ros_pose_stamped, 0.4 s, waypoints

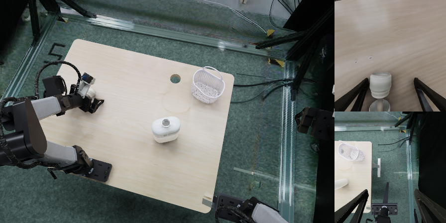R 276 -353 319, 46 -1 -89, 2 -100 2, 93. L 287 395 15, 59 -21 -78, -31 -95 3, 92. Camera 31 -9 833, 31 8 -95, 26 -97 0
right_pose: {position: {x: 0.2763, y: -0.3531, z: 0.3193}, orientation: {x: 0.971, y: 0.010, z: 0.237, w: 0.007}}
right_gripper: {position: 0.0932}
left_pose: {position: {x: 0.2873, y: 0.3949, z: 0.0151}, orientation: {x: 0.931, y: -0.144, z: 0.328, w: 0.065}}
left_gripper: {position: 0.0921}

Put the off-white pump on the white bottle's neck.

left_pose: {position: {x: 0.2960, y: 0.3906, z: 0.0217}, orientation: {x: 0.913, y: -0.162, z: 0.367, w: 0.074}}
left_gripper: {position: 0.0928}
